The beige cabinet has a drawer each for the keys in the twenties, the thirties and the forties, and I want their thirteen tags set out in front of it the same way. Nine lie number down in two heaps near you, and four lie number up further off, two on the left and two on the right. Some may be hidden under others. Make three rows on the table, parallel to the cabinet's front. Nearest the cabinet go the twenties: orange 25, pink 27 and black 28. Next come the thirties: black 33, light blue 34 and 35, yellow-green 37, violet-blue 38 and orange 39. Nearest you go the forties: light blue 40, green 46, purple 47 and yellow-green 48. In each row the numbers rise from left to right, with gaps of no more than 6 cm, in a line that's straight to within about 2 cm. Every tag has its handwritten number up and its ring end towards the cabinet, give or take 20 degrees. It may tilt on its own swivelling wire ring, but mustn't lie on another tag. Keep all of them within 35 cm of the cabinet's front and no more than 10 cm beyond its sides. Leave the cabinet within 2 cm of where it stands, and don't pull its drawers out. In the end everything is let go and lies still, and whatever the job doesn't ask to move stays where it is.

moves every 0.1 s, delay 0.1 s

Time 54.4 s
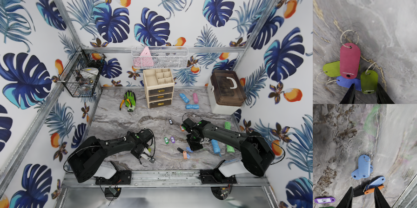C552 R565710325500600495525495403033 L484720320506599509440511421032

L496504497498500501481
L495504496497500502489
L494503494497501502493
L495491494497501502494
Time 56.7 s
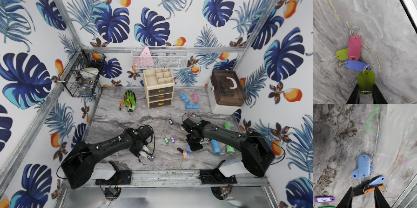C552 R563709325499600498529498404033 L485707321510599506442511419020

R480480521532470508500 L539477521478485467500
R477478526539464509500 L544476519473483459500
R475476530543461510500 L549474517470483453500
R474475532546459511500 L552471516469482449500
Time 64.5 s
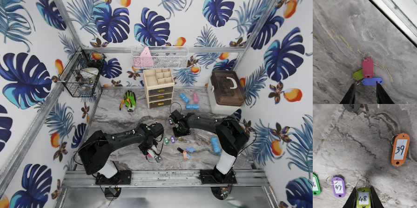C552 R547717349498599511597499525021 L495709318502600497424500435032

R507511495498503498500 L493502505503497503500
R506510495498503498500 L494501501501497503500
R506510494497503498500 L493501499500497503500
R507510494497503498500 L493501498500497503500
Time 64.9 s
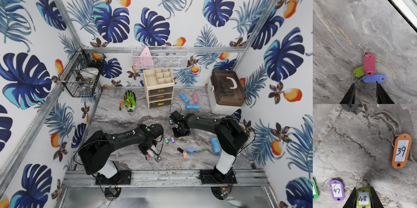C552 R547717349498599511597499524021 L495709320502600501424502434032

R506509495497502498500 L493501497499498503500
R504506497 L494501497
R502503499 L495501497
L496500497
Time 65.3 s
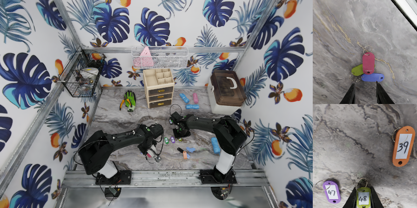C552 R548719348500600509597498523021 L494709320500600501426501433032

L497500498
hold
hold
hold
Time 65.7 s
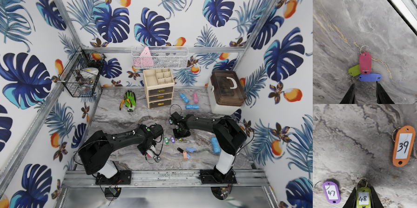C552 R548719348500600509597498523021 L493710319499600500426499433032

hold
hold
R500499500500500500514 L501508500
R501499500500500500513 L501515500
R501488500500500500509 L501520501
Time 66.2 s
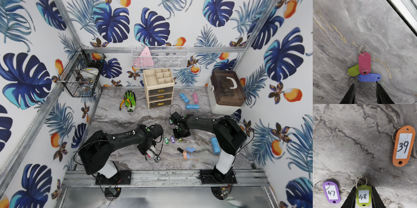C552 R548719348500600509597498523032 L492711319498600499426498433032

R500476500 L504520503
R500468500 L507516505502501497500
R497459503 L508513506503501496500
R497466504503500502500 L507511505502501496500
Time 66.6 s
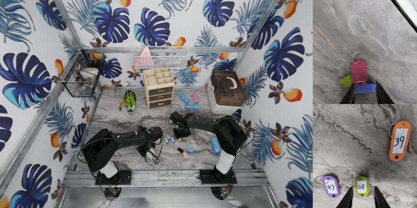C552 R549715347501600507597497523032 L492717318497600498426497433032

R499476502 L507510505502500497500
R500486501 L506508504502501497500
R500488501 L506507504
R499488503 L505506503
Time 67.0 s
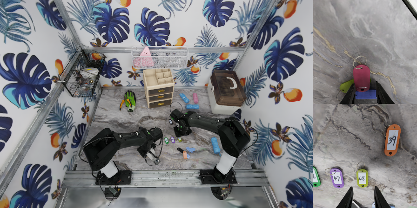C552 R549712347502600507597497523032 L492719319498600499426498433032

R498488504 L505504503
R497489504502500502500 L504504503
R497491504 L504504503
R498495502 L503504502
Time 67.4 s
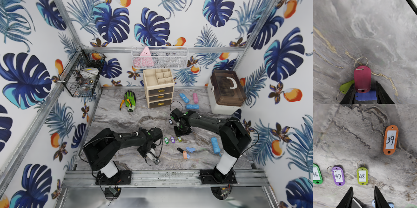C552 R548709348500600509597498523032 L492719319499600500426499433032

L504503502
L503503502
L502503501
L502503501
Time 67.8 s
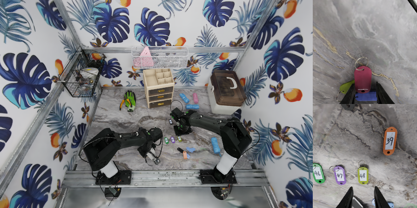C552 R548709348500600509597498523032 L493719319499600500425500433032

L501503500
L500502500
L500502500
L500502499
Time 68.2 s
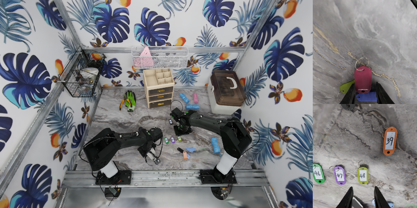C552 R548709348500600509597498523032 L493719319500600500425500434032

L500502499
L499502499
L499502500
L499502499
L500502499
R500500500500500500524 L500503499499500501481
R500500500500500500524 L499503499499500501481
R500500500500500500513 L498502498499500501489
L496502496498500502494
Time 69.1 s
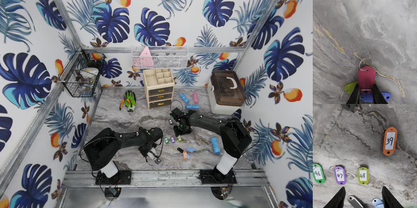C552 R548709348500600509597498523056 L494720320501600502425502434020

L496488496498500502494
L496475497498500502494
L506460505492494492504
L517446514488489481500
R496494500505495506500 L528443521481482466500
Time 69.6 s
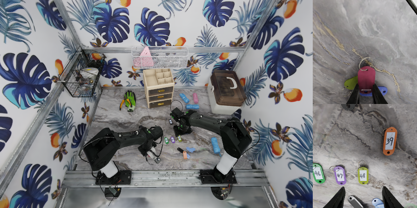C552 R548709348500600509597498523056 L495714323505600497429502430020

R491487501509490513500 L533447517476479457500
R485477500518480525500 L535454511471478451500
R480472501524472534500 L541454510470478446500
R475470503529466541500 L546452514471477443500
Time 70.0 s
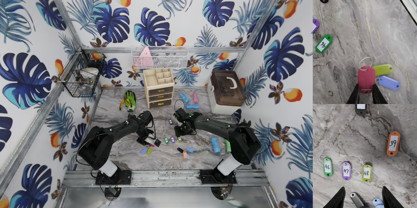C552 R548703346481596520593512535056 L501703332547587484454509412020

R468468507533462545500 L546454516470476442500
R463466508536459548500 L543454516472478446500
R460462506538457549500 L540451519477481450500
R459454504541455551500 L535449522483485457500
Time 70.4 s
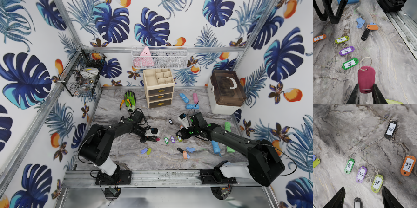C552 R544698347436571529568535565056 L511699335585550485485497401020

R460447500543455552500 L530449525488488462500
R465447496541458548500 L526449526491490466500
R470446491538462543500 L523449524493491469500
R478449488533470535500 L520451521495492473500
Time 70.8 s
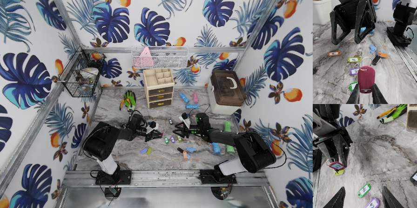C552 R534689350405528517526534591056 L517695342597524495499485401020

R485456486527476527500 L518452517497493476500
R490468486520484518500 L514456510501496481500
R492477487514490511500 L509461507505498486500
R487485490509494506500 L505468505506499491500
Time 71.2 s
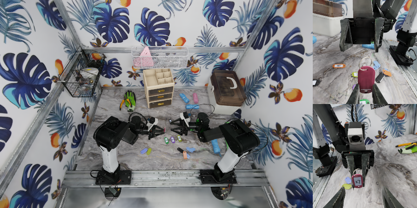C552 R530680349400505504505519598056 L520688345600508500502479402020

R480494492505496503500 L503477503505499494500
R476499495502497502500 L503483503504500496500
R477502499 L503485503504500496500
R482503502 L503487502504500497500
